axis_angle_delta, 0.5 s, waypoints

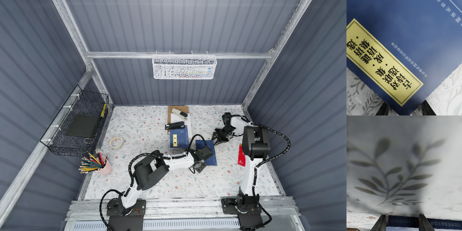R 386 -239 14, -10 41 -91, -97 -25 0, 35. L 228 -105 14, 23 -26 -94, -76 -65 0, 38. Camera -98 55 913, 63 -1 -78, -1 -100 0

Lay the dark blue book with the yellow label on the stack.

right position: -2.6 1.4 3.3; rotation: 0.28 0.96 0.04 6.4; gripper: 3.2
left position: 1.1 -0.7 3.3; rotation: -0.71 -0.69 0.15 3.6; gripper: 3.3
